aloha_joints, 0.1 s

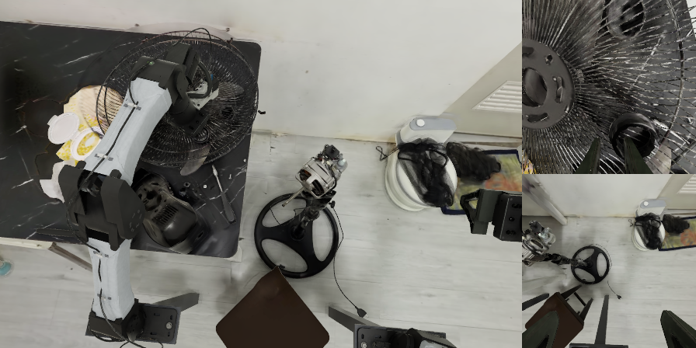R joints -12 77 98 -84 -7 -12, 277 -349 312, 47 3 -88, 3 -100 -2, 92. L joints -10 135 126 -77 2 20, 468 225 93, 7 -4 -100, -49 -87 0, 23. Camera 134 23 820, 30 3 -95, 9 -100 0
[-0.171, 2.354, 2.194, -1.339, 0.031, 0.343, 0.25, -0.215, 1.347, 1.706, -1.459, -0.125, -0.209, 1.00]

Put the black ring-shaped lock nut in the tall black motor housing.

[-0.174, 2.334, 2.155, -1.311, 0.027, 0.340, 0.24, -0.215, 1.347, 1.706, -1.459, -0.125, -0.209, 1.00]
